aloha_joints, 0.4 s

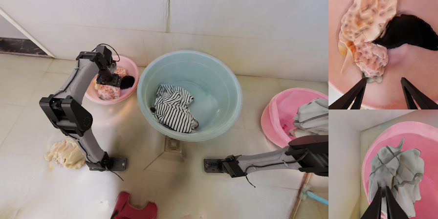R joints -61 113 131 -74 0 40, 233 -736 296, 28 -47 -84, -92 10 -37, 10. L joints -3 121 113 -72 -10 4, 450 329 138, 17 17 -97, -9 -98 -19, 76. Camera 56 -3 728, 37 2 -93, 2 -100 -1
[-0.049, 2.110, 1.975, -1.257, -0.169, 0.067, 0.82, -1.068, 1.971, 2.284, -1.287, -0.008, 0.699, 0.11]

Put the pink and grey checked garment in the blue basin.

[-0.049, 2.110, 1.975, -1.257, -0.169, 0.067, 0.83, -1.081, 2.025, 2.139, -1.247, 0.012, 0.707, 0.00]
